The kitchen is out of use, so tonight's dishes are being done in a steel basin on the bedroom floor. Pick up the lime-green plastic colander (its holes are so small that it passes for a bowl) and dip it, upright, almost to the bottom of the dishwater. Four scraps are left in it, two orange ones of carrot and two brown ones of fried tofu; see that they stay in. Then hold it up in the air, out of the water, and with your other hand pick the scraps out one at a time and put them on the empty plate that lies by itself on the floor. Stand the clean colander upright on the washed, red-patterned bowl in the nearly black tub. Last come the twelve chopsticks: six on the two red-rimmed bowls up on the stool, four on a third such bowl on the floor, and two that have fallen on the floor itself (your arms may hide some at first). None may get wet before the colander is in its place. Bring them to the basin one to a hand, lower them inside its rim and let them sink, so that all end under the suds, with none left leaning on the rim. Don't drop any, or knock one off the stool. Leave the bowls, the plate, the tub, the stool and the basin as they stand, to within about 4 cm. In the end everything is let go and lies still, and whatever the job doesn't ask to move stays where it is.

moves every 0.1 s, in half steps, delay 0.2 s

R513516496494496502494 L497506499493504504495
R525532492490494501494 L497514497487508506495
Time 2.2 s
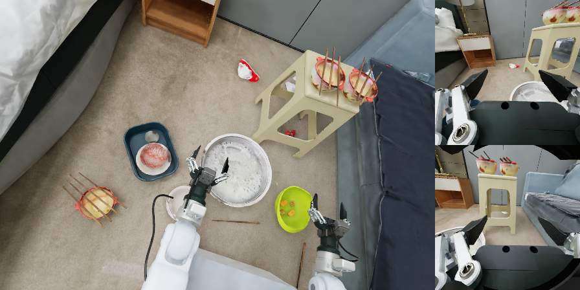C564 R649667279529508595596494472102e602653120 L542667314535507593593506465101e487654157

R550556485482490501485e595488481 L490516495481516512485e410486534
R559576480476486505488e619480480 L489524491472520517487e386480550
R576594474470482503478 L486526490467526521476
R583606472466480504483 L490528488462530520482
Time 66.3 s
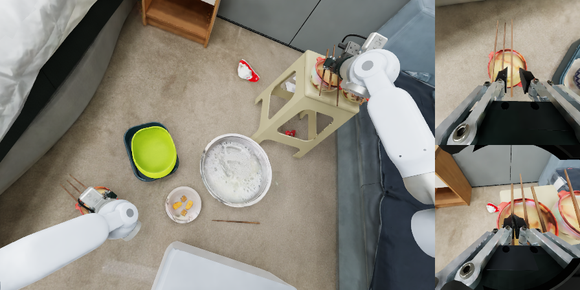C564 R634626389525567570594501466006e630575247 L443726277460587529559500580026e424592220

Re500486500
Re500486500
R500482500 L492518507
R499460498 L483536512
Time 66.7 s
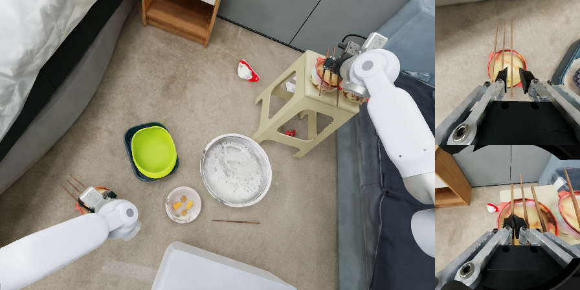C564 R634626389525567570594501466006e631575247 L443725277460587529559500580026e424593220

R487434479502498499500 L472550519
R476412461504496499500 L467556523
R448436426504490501500 L468552518
R423466400504488501506 L471546515
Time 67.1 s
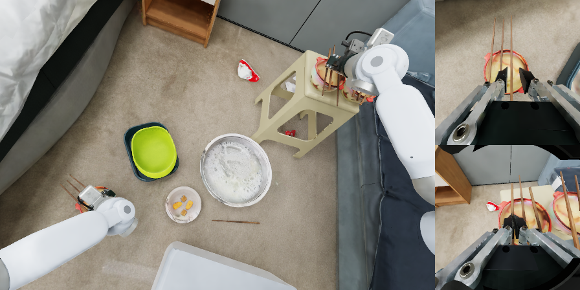C564 R633620385524568569594500466006e635573245 L440733280461587529560500580026e425598220

R412488385504486499500e591490449 L481530512
R407490382504484499500e574486454 L488516508e505522490
R417488381503484497500 L494506506501500502484e501512491
R420490382502486499500 L497504499500498500484
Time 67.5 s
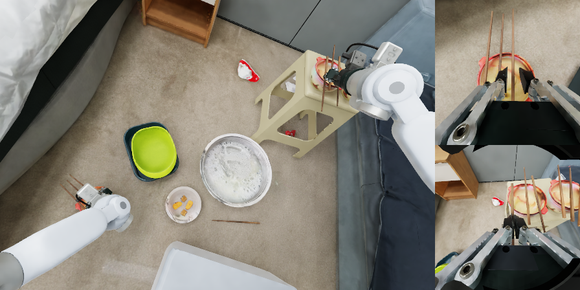C564 R620616364519568571596501472006e653572236 L436741283460587529560500580026e427605219

R419512387503486501500 L500500500500498500485
R422532390504486501500 L500500500500500500493
R435570405502488499500
R442592422502488499500
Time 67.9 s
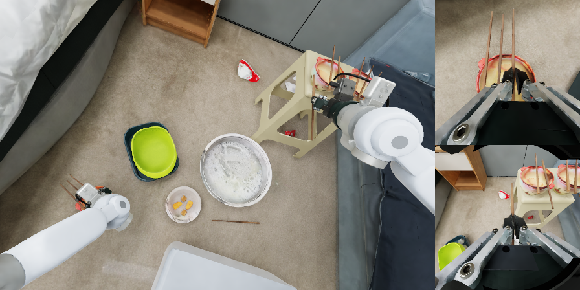C564 R604619341513568573598502481006e663574229 L435742283460587529559501581007e427606218

R463616449500492500500
R473626467500494500500e497554499
R486632481 L500500500500500500507
R486634490500496500500
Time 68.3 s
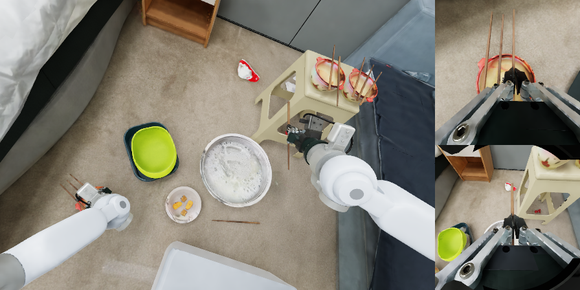C564 R594640327508567574599502488006e665583227 L436742283460587529559501581005e427606218

R492636494
R496636495499500498500e481584491
R492636496499498498500e477590486
R494638495
